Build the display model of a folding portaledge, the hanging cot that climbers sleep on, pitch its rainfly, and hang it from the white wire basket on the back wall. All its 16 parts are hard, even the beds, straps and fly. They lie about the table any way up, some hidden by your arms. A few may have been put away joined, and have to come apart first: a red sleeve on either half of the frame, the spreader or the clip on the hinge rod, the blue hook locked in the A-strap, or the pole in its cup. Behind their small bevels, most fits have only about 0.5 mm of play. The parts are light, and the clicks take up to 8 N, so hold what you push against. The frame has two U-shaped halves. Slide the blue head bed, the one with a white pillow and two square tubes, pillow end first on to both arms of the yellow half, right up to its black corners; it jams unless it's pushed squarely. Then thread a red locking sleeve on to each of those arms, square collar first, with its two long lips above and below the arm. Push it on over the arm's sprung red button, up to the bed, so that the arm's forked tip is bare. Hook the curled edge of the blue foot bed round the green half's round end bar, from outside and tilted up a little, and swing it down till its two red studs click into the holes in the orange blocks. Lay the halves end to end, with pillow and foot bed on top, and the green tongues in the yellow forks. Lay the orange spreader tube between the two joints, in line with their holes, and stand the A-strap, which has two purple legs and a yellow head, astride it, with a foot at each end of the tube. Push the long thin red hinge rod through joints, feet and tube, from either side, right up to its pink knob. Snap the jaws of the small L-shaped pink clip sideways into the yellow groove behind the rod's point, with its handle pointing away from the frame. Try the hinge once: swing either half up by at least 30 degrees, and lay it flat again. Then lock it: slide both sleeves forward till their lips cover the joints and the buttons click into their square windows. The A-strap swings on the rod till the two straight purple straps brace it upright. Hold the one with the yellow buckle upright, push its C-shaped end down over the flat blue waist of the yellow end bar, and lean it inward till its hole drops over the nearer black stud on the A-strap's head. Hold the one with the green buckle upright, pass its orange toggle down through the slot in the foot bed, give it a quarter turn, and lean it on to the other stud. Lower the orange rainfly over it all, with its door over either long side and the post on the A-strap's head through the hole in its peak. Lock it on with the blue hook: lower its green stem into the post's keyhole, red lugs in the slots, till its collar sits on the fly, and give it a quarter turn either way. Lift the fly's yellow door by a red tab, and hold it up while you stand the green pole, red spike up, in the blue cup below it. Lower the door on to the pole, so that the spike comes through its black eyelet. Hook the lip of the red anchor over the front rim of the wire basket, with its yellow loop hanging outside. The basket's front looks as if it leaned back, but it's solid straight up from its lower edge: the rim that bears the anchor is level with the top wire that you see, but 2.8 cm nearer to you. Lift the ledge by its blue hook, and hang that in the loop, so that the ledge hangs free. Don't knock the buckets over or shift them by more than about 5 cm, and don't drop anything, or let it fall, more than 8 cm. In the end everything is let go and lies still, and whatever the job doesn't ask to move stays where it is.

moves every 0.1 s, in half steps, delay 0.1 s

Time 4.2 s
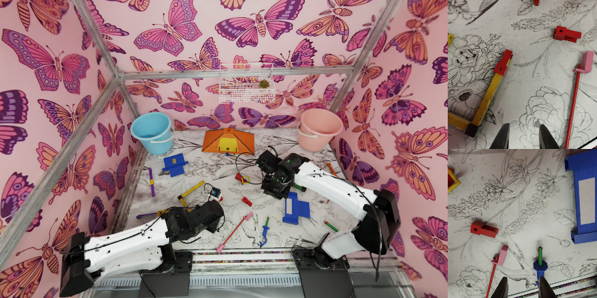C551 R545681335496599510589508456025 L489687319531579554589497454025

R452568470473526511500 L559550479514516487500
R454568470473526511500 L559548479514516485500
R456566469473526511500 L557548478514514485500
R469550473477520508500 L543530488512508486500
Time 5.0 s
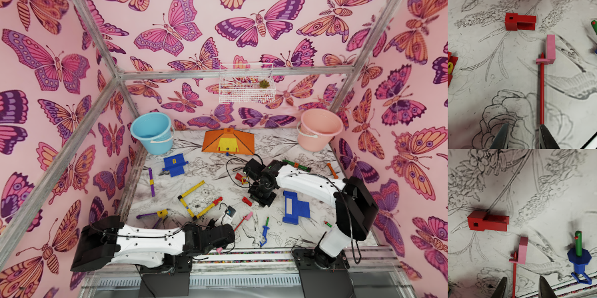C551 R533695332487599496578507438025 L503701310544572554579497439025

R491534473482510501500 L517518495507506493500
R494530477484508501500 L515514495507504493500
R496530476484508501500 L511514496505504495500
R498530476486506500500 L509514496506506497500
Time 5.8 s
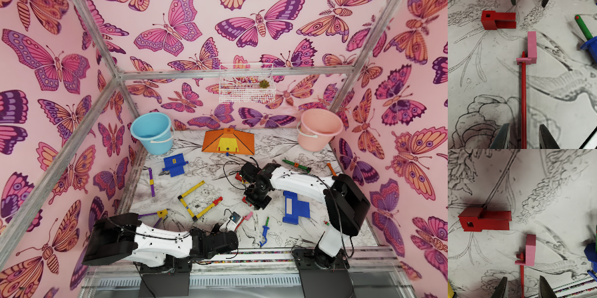C551 R529700330484598491573506432025 L508705307549569553576496435025

R509516480489502498500 L496506503
R511516480489500498500 L492508501
R511516480489500498500 L492508501
R511514482491500497500 L492508501
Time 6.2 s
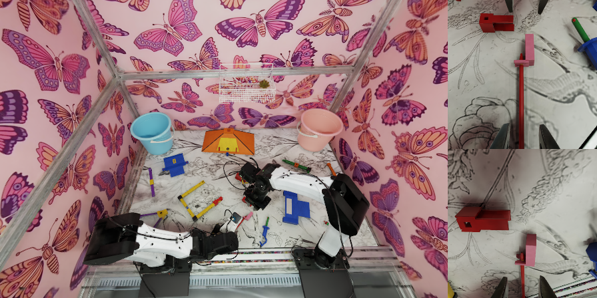C551 R529700330484598490573505432025 L508705307550568554575496434025

R506508489493500497500 L496502501
R505504495
R504502497
hold
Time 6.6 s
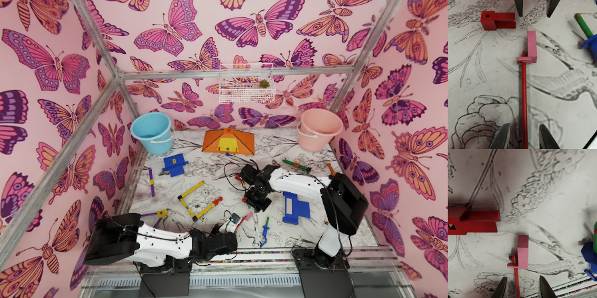C551 R529702328484598487573502432025 L508706307550568554575498434025

hold
hold
hold
hold
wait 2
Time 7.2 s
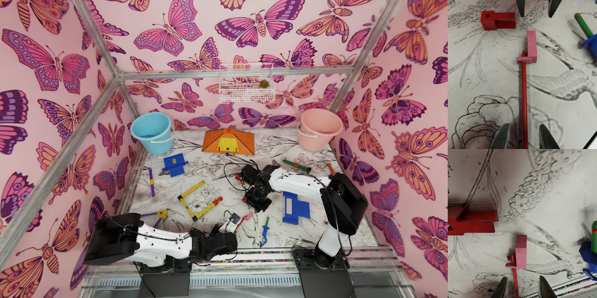C551 R530702328485598486573501432025 L508706307550568554575498434025

hold
R498518500 L511512514
R496534499 L518520523498496500500
R496544499500498500500 L525528528
R492544501 L529522525
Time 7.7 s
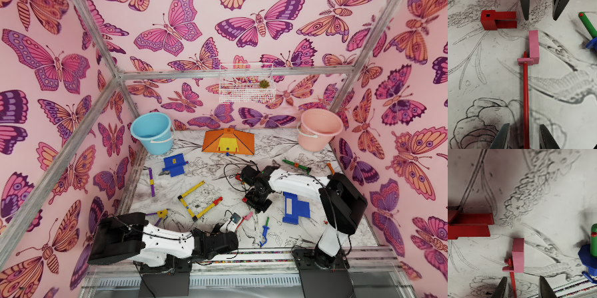C551 R530704327486598485573500432025 L508708309548568555576499435025

R487534504 L536510520499500492500
R485528505505498505500 L538502518498502490500
R484524503505498505500 L537498514498502490500
R486524500 L535498514498502490500
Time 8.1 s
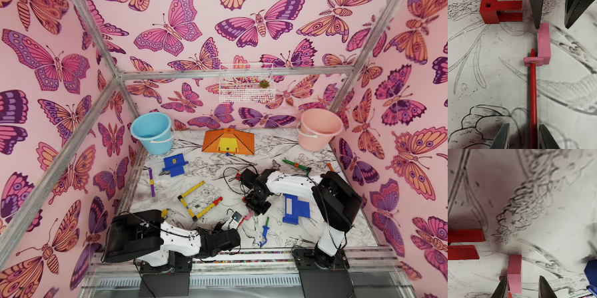C551 R530709327487598484573499432025 L509713312546569556577501436025

R487524498 L535500514499502492500
R491530496 L533502514497502492500
R489524498 L531500513497502494500
R488514502 L528496509497502492500
